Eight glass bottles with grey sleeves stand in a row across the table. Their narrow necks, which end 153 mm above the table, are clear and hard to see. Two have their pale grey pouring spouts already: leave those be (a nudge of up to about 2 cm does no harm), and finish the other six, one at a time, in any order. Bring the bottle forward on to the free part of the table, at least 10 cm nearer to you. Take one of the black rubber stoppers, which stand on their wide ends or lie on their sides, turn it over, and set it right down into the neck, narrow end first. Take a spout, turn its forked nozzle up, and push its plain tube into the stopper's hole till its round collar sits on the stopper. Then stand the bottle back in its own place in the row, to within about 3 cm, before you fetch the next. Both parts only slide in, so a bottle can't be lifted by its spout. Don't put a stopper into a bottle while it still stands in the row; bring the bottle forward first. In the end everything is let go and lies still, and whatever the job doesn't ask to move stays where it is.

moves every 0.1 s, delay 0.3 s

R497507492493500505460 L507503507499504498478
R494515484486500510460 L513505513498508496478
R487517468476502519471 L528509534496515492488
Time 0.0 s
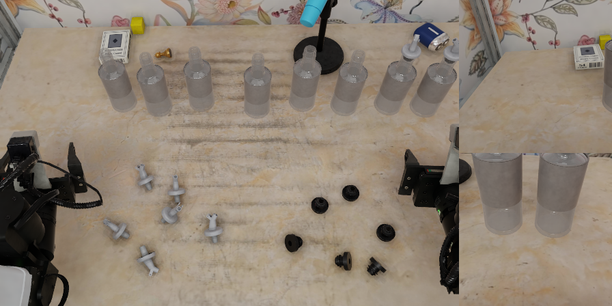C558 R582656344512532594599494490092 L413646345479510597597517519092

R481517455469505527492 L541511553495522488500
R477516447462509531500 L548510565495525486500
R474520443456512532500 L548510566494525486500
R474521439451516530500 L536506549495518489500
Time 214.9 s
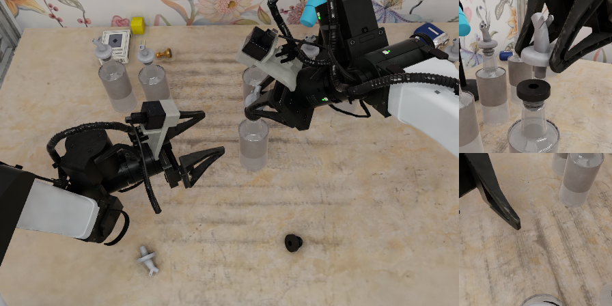C558 R503629354425561527532498595031 L487639346590500543543500410075

R499497501
R499497501
R499498500
R500497500
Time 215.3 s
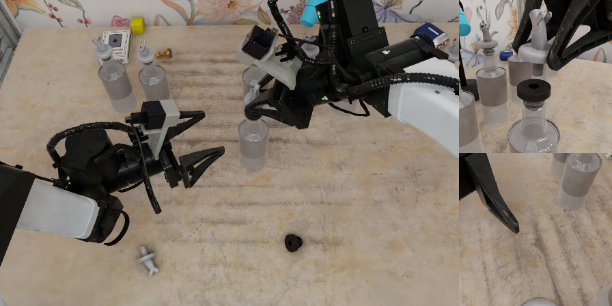C558 R503629354425560527531496595031 L487639346590500543543500410075

R500498500
R500498500
R500498500
R500498500
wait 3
R500502501499500500490
R500505502
R500508502498500499490
R500511502497500499490
R500511502497500499490
R500511501497500499490
R501511501497500499490
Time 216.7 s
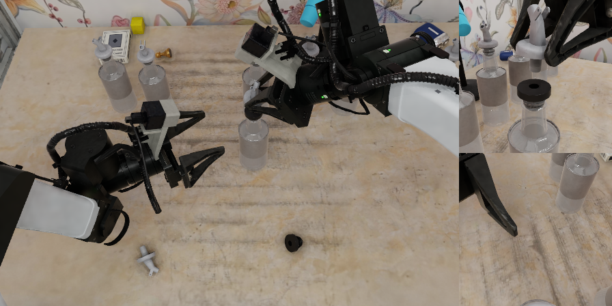C558 R503628355424559528531495595031 L487639346590500543543500410075

R501510500
R501509500
R501506500
R501503500
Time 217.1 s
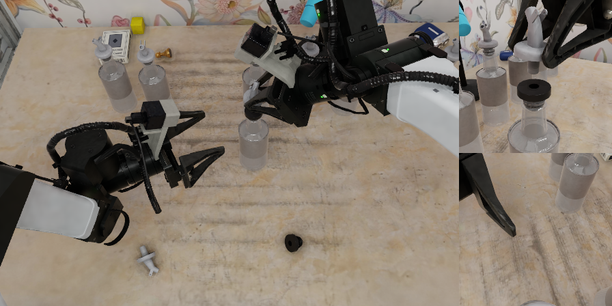C558 R502629355425560528531496595031 L487639346590500543543500410075

R501502499
hold
hold
hold
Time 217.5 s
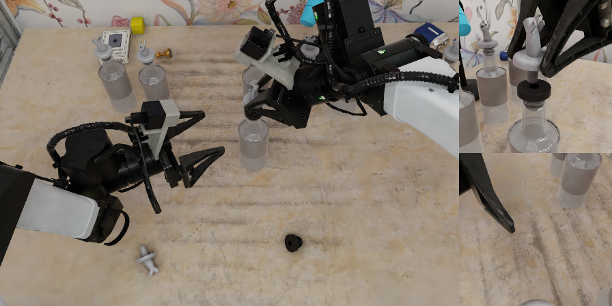C558 R502630355425560527531497595031 L487639346590500543543500410075

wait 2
R500502499
R500503500
R500508500498500499490
R500513500497500499490
R500518500496500498490
R500520500496500498490
R500518500496501498490
R501516500496501498490
R501512499497501498490
R501510499
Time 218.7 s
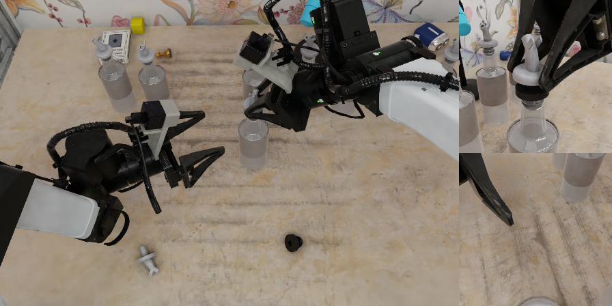C558 R502634355425562525531500595031 L487639346590500543543500410075

R501507499
R501507499
R501507499
R501507499
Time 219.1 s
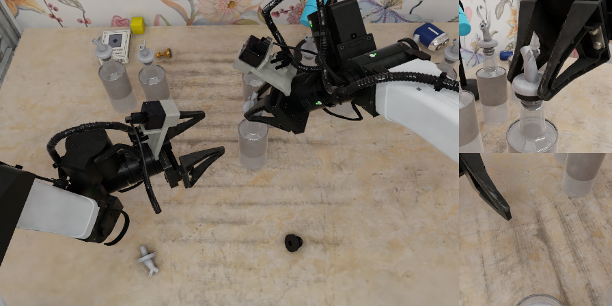C558 R502636355426563524531501595031 L487639346590500543543500410075

R501506499
R501506499
R501504499
R500502500
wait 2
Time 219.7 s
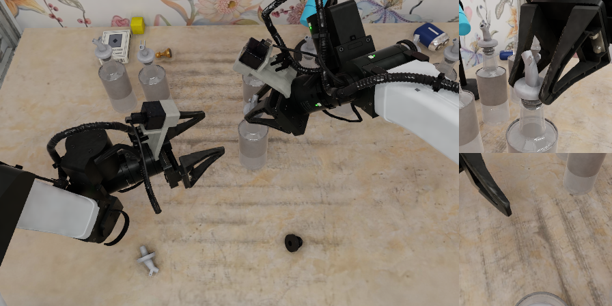C558 R502637355426563523531502595031 L487639346590500543543499410075

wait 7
R501501500500500500525 L500517502498500506495
R500501500500500500525 L500534504495499511495
R500501499500499500519 L510548511492498515500
R498497499 L520553518492498516500
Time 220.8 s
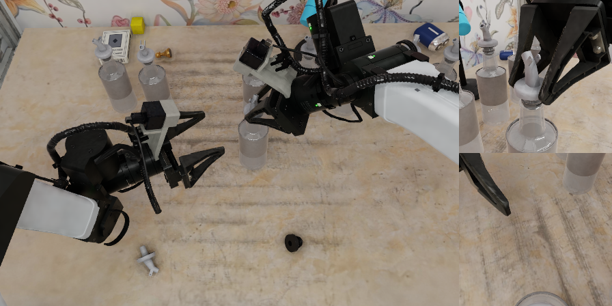C558 R502637355426564523532502595034 L487639346590501543543499410074

R505489493499498502500 L532533523496499511500
R512483488499497501500 L538512524499500505500
R524469484499497501500 L534497522
R535453482501497502500 L531491519503500500500
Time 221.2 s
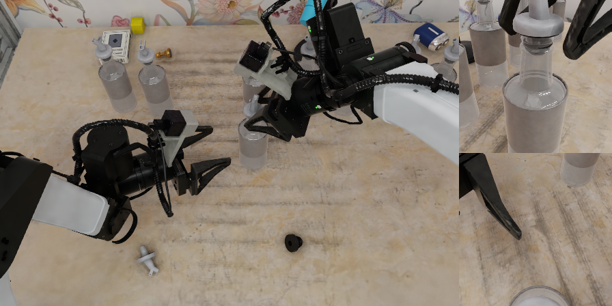C558 R503639355428565524533502594055 L491653349589516543544497410070

R531445487504497504500 L521493514
R522445493508497505500 L514495510502500499500
R508458495508496505500 L507495506
R501472494505496504500 L504494505
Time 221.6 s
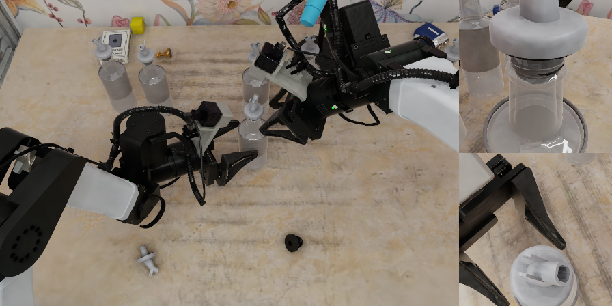C558 R511637352430569521534507594055 L502655354589519542543499410070

R499477495504496504500 L504493504
R499477496505497504500 L504492504
R498476498506497505500 L504492504
R498476498506497505500 L504493503
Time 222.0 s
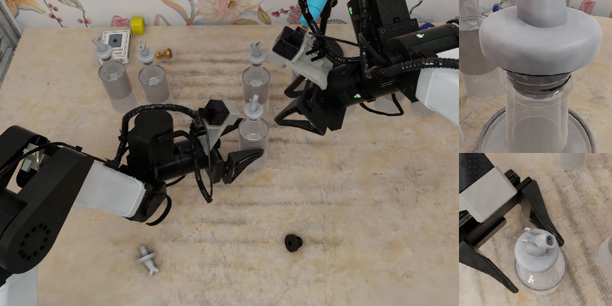C558 R515631352430568522534505594055 L503656355588519543544499410070

R499477499506498504500 L503495502501501499464
R499481500505498503500 L502497500501501499464
R500488500503499502500 L501498500500500500481
R500497500 L501499500500500500482
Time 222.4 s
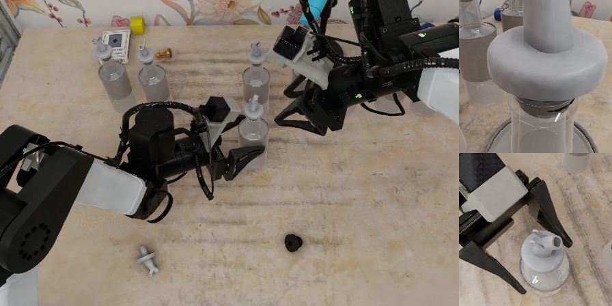C558 R515629351428566521533505594055 L504654356589518543543500410062

R500504500 L501499500500500500482
R500505500
R500505500
R500505500
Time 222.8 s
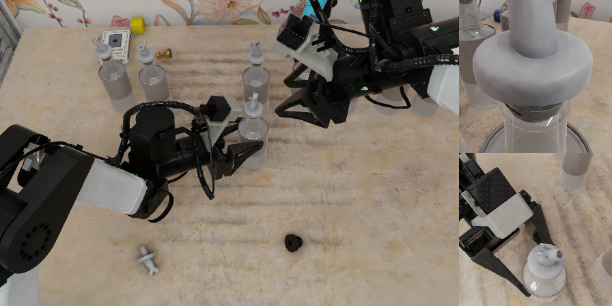C558 R514624351426563523531501595055 L504654356589518543543500410053

R500504500
R500504500
R500504500
R500504500
R500504500
R500504500
R500504500
R504498512506506500515 L499486502502499499490
R508491524513512500515 L499473504504499498490
R523489534520526501508 L491468511504491498490
R536481541527537503500 L482464518505483498490
R547482541529545508500 L465464527506470498490
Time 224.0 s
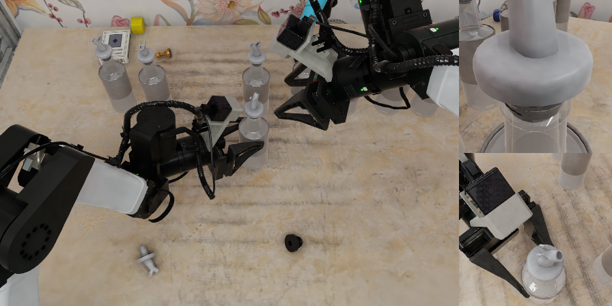C558 R514624351426563524531501595061 L504654356589518543543500410053

R552483545531549512500 L451469533506459497490
R553486542531550518500 L439477534505452497490
R554486539531549522500 L434479535505448496490
R554479533533547526500 L436477534507450495490
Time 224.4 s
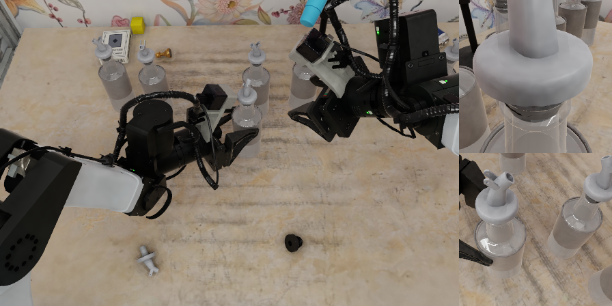C558 R525631356440559554559487580069 L500651361580520557558499418053

R554472530536545529500 L440473533509452495490
R549478525533540529500 L456472541510463495490
R546491520528536527500 L470473550510471495490
R535505513517526518500 L487476554510483495490
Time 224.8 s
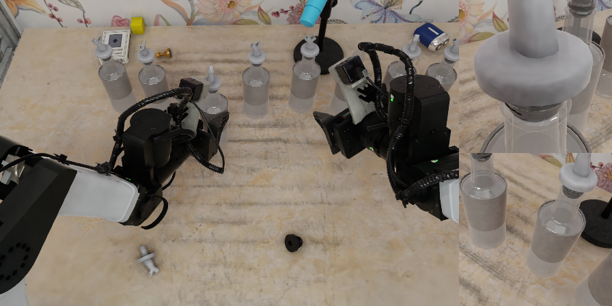C558 R538641361462544581586484549069 L486654369550525583585500448053

R524511507508518511500 L496485548507491497490
R515499505506511507500 L496496532505496498490
R511491504506507505500 L494502520505497498490
R508489503506506504500 L492504509503497499490
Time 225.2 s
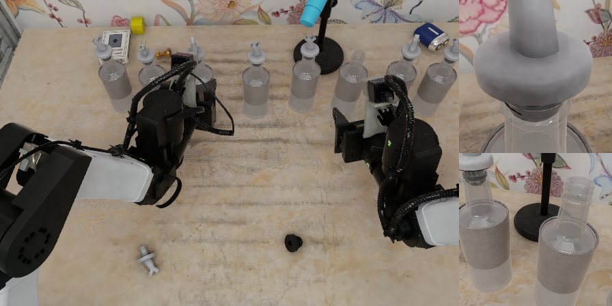C558 R549649365487524596599495515069 L479649385524517596597500476053

R507490503505505503500 L493501506503498499490
R507492502505504502500 L494496505504498499490
R506493502504504502500 L493501503502498500490
R505495502504503502500 L493501503
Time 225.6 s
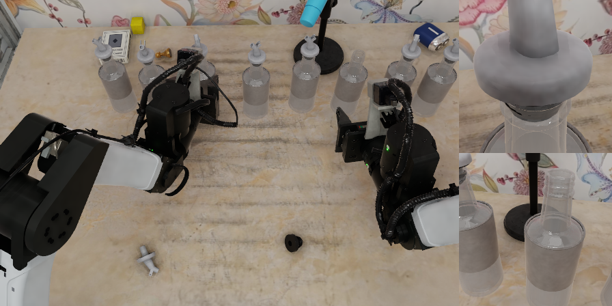C558 R551650365490522597599498510069 L479654390522520596597500478053

R504497501502503501500 L493500503
R503499500 L493500503
L493500503
L493501503
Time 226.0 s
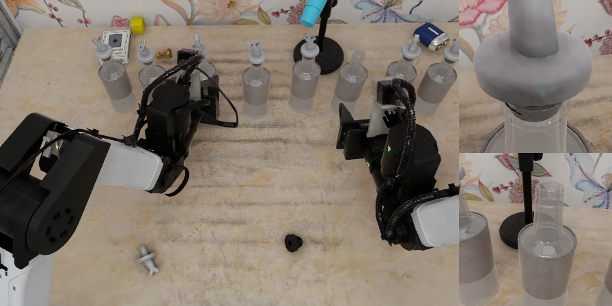C558 R552648366492518598600500508069 L479654390522519596597500478053

L493500503
L494500503
L494500502
L496500501
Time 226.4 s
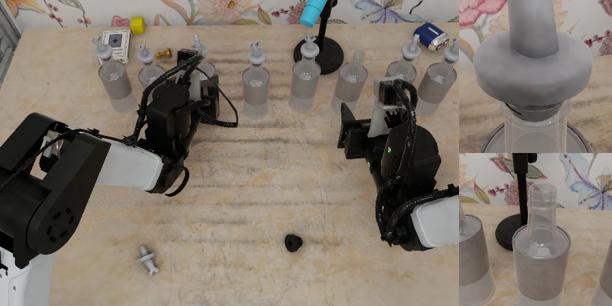C558 R553648366494518598600500506069 L479654390522519596597500478053

L498500501
hold
hold
hold
